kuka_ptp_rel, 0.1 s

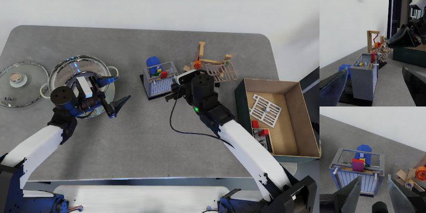R joints 28 84 65 -9 5 -4, 421 -114 222, 81 31 -49, 40 -91 8, 37. L joints -13 86 43 42 47 2, 374 86 232, 50 -86 -3, -86 -51 1, 83. Camera 15 -4 852, 42 -6 -90, -1 -100 6

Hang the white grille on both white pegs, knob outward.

R: PTP_REL {A1 -5.32, A2 0.77, A3 4.52, A4 -8.46, A5 -4.93, A6 -8.16}
R: GRIP(37.8)
L: GRIP(83.6)
